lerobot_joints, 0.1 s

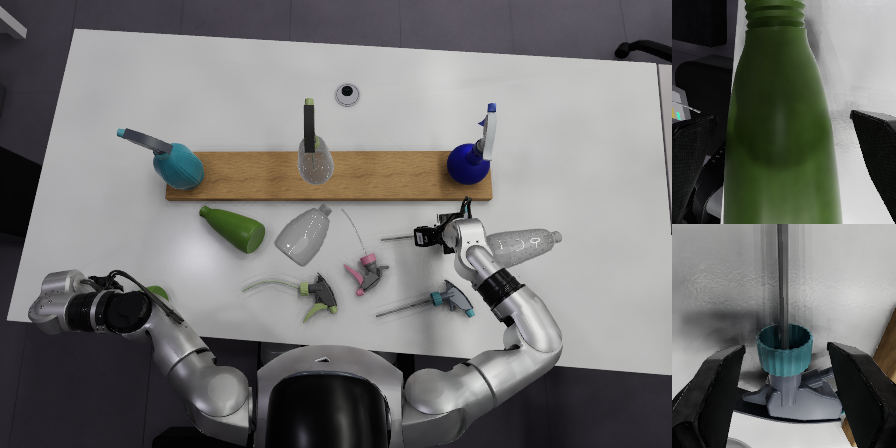R joints -44 -68 62 -5 -7 27 60, 294 -231 21, 20 -1 -98, 97 11 20, 45. L joints -55 52 113 46 12 79 70, 126 434 32, -20 0 -98, 96 18 -20, 68. Camera 140 -20 859, 20 2 -98, 1 -100 -2
{"right_j1.pos": -43.8, "right_j2.pos": -68.2, "right_j3.pos": 61.8, "right_j4.pos": -4.6, "right_j5.pos": -6.8, "right_j6.pos": 27.0, "right_j7.pos": 60.2, "right_grip.pos": 57, "left_j1.pos": -54.6, "left_j2.pos": 52.3, "left_j3.pos": 113.2, "left_j4.pos": 45.8, "left_j5.pos": 12.5, "left_j6.pos": 79.0, "left_j7.pos": 69.7, "left_grip.pos": 88}

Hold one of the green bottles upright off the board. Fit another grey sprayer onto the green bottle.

{"right_j1.pos": -43.4, "right_j2.pos": -68.3, "right_j3.pos": 61.9, "right_j4.pos": -4.7, "right_j5.pos": -6.9, "right_j6.pos": 26.6, "right_j7.pos": 59.7, "right_grip.pos": 0, "left_j1.pos": -53.3, "left_j2.pos": 52.3, "left_j3.pos": 114.3, "left_j4.pos": 47.0, "left_j5.pos": 13.7, "left_j6.pos": 77.8, "left_j7.pos": 68.5, "left_grip.pos": 34}
